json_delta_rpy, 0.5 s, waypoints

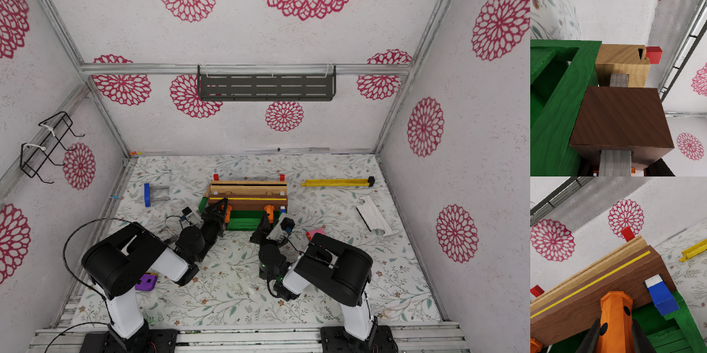R 330 -63 139, 100 -2 0, -2 -85 -53, 26. L 373 80 144, 92 -40 -1, 1 0 100, 44. Camera -117 -51 881, 64 0 -77, -1 -100 -1

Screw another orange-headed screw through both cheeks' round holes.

{"right": {"position": {"x": 5.8, "y": -1.8, "z": 0.1}, "rotation": {"roll": 66.3, "pitch": -1.5, "yaw": -0.9}, "grip": 0.21}, "left": {"position": {"x": 0.0, "y": -0.1, "z": -0.1}, "grip": 0.44}}
